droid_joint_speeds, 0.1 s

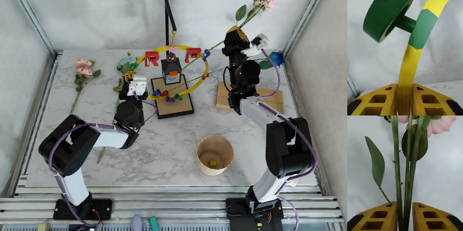R joints 14 97 62 58 11 39, 503 -225 374, 93 1 38, 27 -72 -64, 12. L joints -35 103 42 78 -43 27, 423 136 242, 97 14 20, 19 -95 -26, 10. Camera -158 -9 950, 50 -1 -87, -1 -100 1

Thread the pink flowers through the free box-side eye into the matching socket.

[0.06, 0.05, -0.02, 0.08, 0.06, -0.02, 1.00, 0.00, 0.00, 0.00, 0.00, 0.00, 0.00, 1.00]
